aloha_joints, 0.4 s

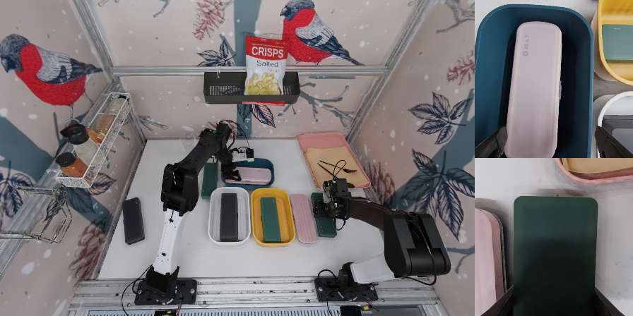R joints 0 84 35 -19 2 3, 289 -307 22, 37 -2 -93, -6 -100 0, 68. L joints -20 136 125 -68 28 68, 447 57 110, -1 -51 -86, -100 1 0, 89. Camera -128 74 882, 64 -1 -77, -2 -100 1
[-0.356, 2.373, 2.186, -1.182, 0.494, 1.184, 0.98, 0.006, 1.467, 0.610, -0.326, 0.037, 0.060, 0.75]

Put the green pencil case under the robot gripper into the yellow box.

[-0.268, 2.048, 1.683, -0.909, 0.436, 1.003, 0.98, 0.174, 1.336, 0.765, -0.611, 0.096, 0.214, 0.31]
